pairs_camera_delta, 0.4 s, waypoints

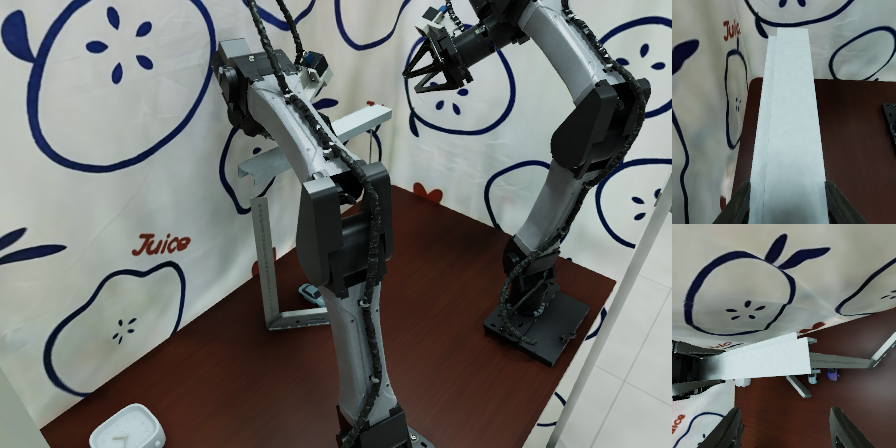R 144 -260 923, -82 42 38, 50 23 83, 55. L -26 -150 858, 53 4 85, 78 37 -50, 45. Camera 743, 0 -80 -60

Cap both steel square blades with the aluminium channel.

R: position x=+0 y=+0 z=+0 rotation rx=-0.1 ry=+0.0 rz=+0.0 grip=+1 | L: position x=-3 y=-2 z=-2 rotation rx=+1.7 ry=+2.1 rz=-0.9 grip=-45
